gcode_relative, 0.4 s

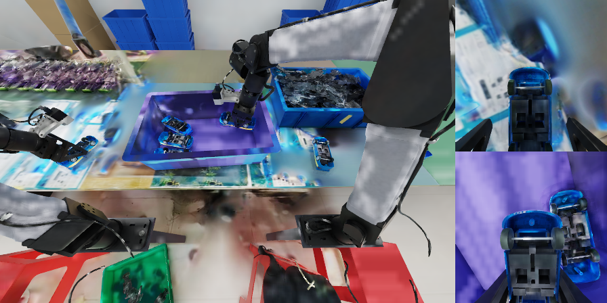R 362 -52 85, 7 21 -97, 96 -29 1, 50. L 266 537 49, 42 -19 -89, -42 -91 0, 88. Camera -23 -1 458, 55 -1 -84, -2 -100 1

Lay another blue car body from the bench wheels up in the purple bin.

T1 G91 G1 X0.6 Y0.2 Z-12.6 A0.0 B0.0 C0.0 S36.6
T2 G91 G1 X-1.7 Y-2.3 Z-7.9 A-0.8 B0.3 C-0.1 S88.4
